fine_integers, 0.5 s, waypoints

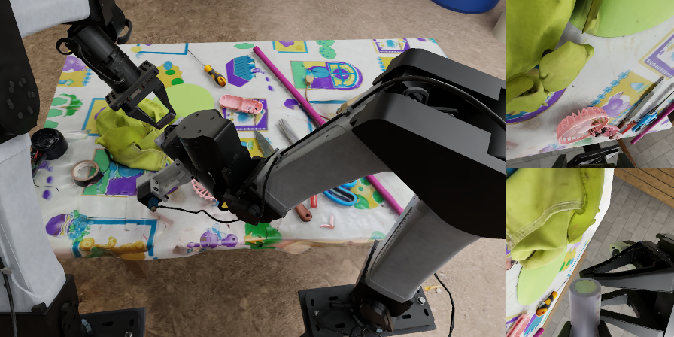R 309 71 110, 82 47 -34, 9 47 88, 18. L 361 94 100, -18 -52 -83, 53 -76 37, 37. Camera -84 0 556, 56 -11 -82, -12 -99 6
30909,7068,11035,6926,19730,11130,1806,36148,9362,9988,25317,6679,-4337,3663

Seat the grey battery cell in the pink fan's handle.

28404,2803,10278,11138,20435,8881,0,34818,16868,9645,27930,7369,-1361,0
